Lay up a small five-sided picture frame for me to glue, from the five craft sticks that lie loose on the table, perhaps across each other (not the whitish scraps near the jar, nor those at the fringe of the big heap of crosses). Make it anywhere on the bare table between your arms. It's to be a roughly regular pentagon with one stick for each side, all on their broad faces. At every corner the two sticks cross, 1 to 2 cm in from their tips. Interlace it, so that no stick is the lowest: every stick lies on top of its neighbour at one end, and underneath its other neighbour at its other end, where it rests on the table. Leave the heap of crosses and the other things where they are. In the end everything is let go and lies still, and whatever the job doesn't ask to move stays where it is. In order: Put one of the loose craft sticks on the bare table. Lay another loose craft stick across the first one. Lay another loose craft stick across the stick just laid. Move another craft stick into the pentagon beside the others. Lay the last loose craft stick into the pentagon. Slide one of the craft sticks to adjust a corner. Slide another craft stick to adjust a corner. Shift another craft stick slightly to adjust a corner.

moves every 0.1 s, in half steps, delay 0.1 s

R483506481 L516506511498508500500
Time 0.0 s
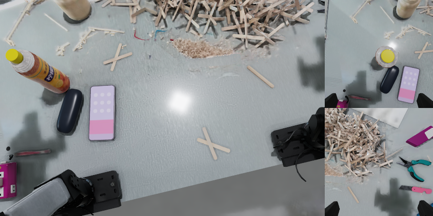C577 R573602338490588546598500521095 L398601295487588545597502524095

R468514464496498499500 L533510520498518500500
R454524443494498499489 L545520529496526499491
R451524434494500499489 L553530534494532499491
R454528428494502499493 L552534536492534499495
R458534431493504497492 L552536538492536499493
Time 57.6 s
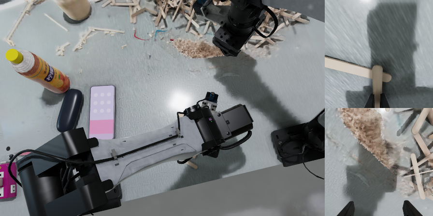C577 R527655323501600500561500579059 L504676264499600502595501469009

L506494501
L504498501
hold
hold
hold
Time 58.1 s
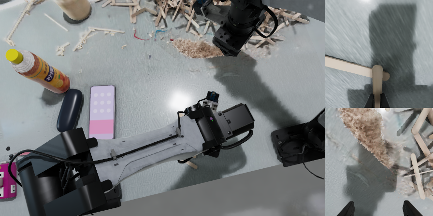C577 R527655323501600500561500579059 L505675264499600502595501469009

L502500500500500498516
L502502500500500500516
L502478500500500498511
L502456500
L498454498500508498500
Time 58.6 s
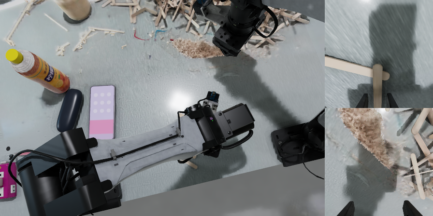C577 R527655323501600500561500579059 L505675264499600501595502469023

L496460497500518498500
L492464490500532498500
L492464486500542498500
L492464486501550496500
L493464484501554494500
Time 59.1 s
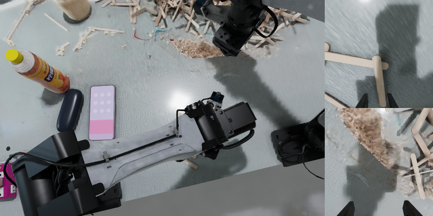C577 R527655323501600500561500579059 L504671264497600501590503456023

L488468486501556496500
L485472483499556496500
L481478480498558500500
L481480480498558500500
L484482479498558500500
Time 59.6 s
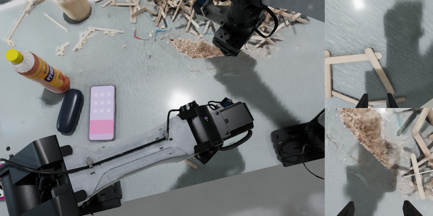C577 R527655323501600500561500579059 L503667263499600502571502430024

L484482479496560497500
L482482476496560497500
L484482477496560497500
L484482477498560498500
L486482477498560498500
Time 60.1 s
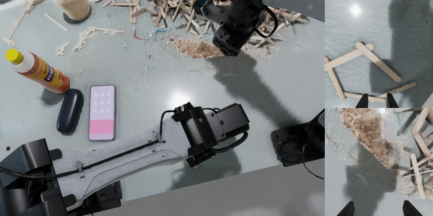C577 R527655323501600500561500579059 L500666262498600501544502410024

L484484475496560497500
L484484475496560497500
L484486475496560497500
L486488475496560497500
L487488473496560497500
